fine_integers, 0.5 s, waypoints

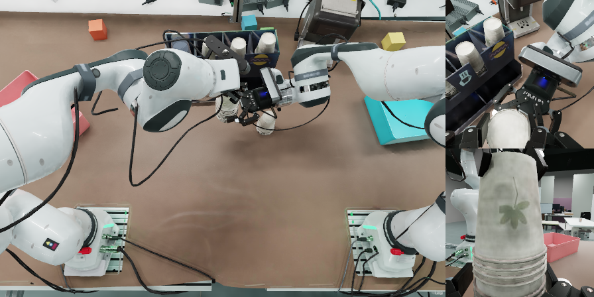R 375 64 240, -29 96 0, 96 29 0, 87. L 386 46 356, 42 -38 -82, -68 -74 -1, 50. Camera -34 79 1033, 32 -2 -95, 0 -100 2
37450,6428,24038,-9912,-13315,-9885,8713,38585,4566,35623,26197,-10249,8225,5049

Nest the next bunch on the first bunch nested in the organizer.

37443,6425,24003,-9931,-13290,-9870,8760,38344,4879,35919,26135,-10229,8142,1023
